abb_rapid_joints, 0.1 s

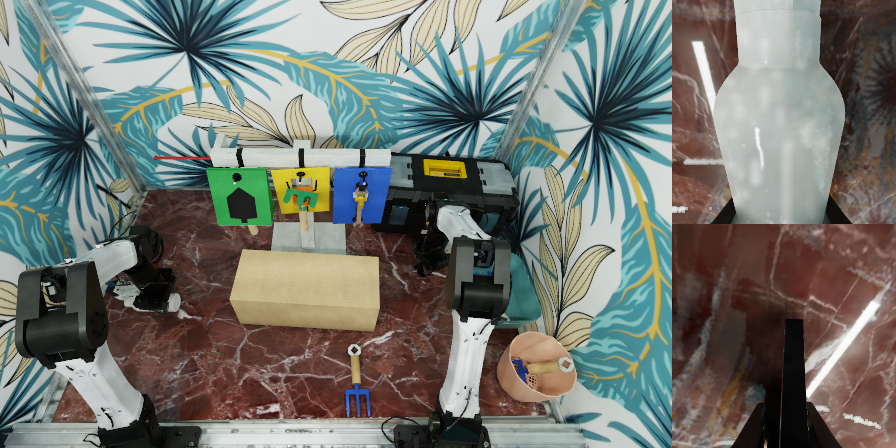R joints -4 128 100 -61 0 61, 428 -334 24, -1 0 -100, -91 -42 1, 29. L joints 11 106 66 -49 1 -79, 317 359 23, 0 0 -100, 100 -2 0, 43. Camera -108 -64 896, 62 -2 -78, 0 -100 2
T_ROB_R: MoveAbsJ [-4.1,128.1,99.9,-61.2,-0.1,60.9], vmax, fine, tool0;
T_ROB_R: g_MoveTo 29.1;
T_ROB_L: MoveAbsJ [10.5,106.3,65.9,-48.9,0.6,-78.8], vmax, fine, tool0;
T_ROB_L: g_MoveTo 42.9;

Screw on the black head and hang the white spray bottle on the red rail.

T_ROB_R: MoveAbsJ [-3.8,125.4,106.9,-70.2,-0.1,61.1], vmax, fine, tool0;
T_ROB_R: g_MoveTo 0.0;
T_ROB_L: MoveAbsJ [7.6,98.0,66.0,-52.3,-1.6,-75.3], vmax, fine, tool0;
T_ROB_L: g_MoveTo 0.0;
